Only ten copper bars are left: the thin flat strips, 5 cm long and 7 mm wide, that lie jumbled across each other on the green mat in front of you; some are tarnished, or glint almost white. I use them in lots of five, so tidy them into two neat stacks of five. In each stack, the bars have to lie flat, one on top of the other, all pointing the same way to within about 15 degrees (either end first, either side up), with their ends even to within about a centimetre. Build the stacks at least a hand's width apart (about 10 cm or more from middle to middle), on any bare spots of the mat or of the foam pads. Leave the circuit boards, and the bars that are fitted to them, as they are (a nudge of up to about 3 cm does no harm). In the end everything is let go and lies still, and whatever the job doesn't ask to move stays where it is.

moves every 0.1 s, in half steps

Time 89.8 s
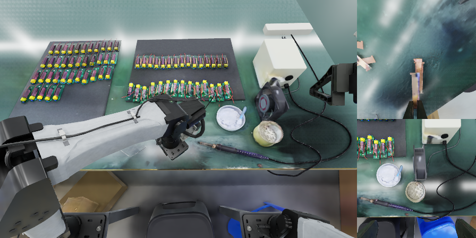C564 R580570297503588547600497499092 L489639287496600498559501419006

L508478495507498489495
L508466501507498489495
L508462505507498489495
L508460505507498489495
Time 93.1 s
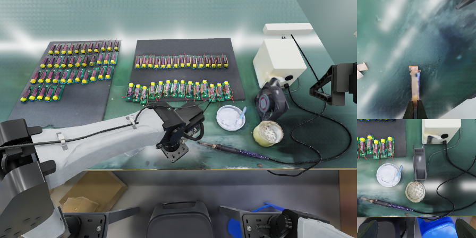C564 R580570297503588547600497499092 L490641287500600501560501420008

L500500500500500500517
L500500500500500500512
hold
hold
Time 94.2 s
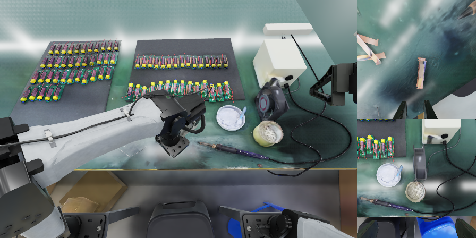C564 R580570297503588547600497499092 L490633291499600501569501428021

L498484612504424496500
L494498609502420498500
L498506586502434496500
L499508566504448496500
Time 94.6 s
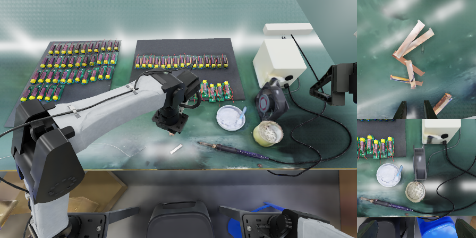C564 R580570297503588547600497499092 L489636306499600500590501457021

L501500538504468496500
L502492524504482496500
L501486518504490496500
L501484516504494496500
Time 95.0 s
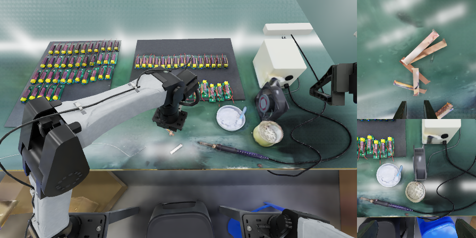C564 R580570297503588547600497499092 L489637308498600500594502465021

L501484518504496496500
L501484518504496496500
L501488514
L499494508
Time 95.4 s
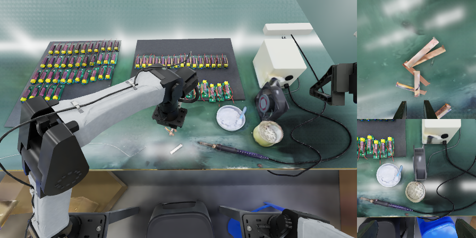C564 R580570297503588547600497499092 L489635310500600502594501467021

hold
hold
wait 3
L504514498
L508530493500504500500
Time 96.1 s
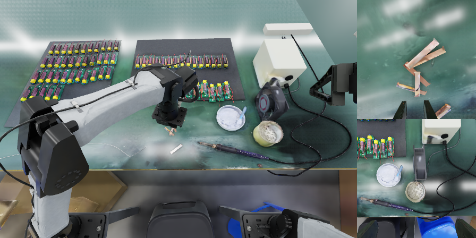C564 R580570297503588547600497499092 L490635310501600503594500467021

L505542492
L499552484496504504500
L493554481492502507500
L491548481492502507500
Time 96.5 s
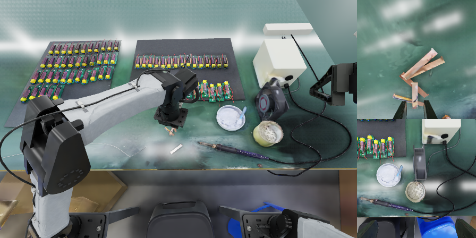C564 R580570297503588547600497499092 L491639312502600504594500467021

L491538483494502506500
L493532482494502506500
L493528482494502504500
L493526482494502504500
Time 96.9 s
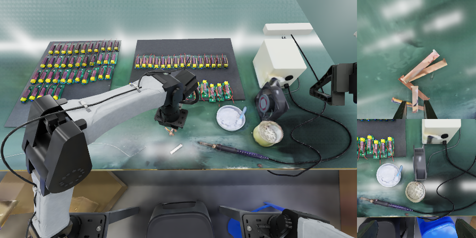C564 R580570297503588547600497499092 L490640311502600504594500467021

L493526482494502504500
L493524482494502504500
L493520486496502504500
L497512490
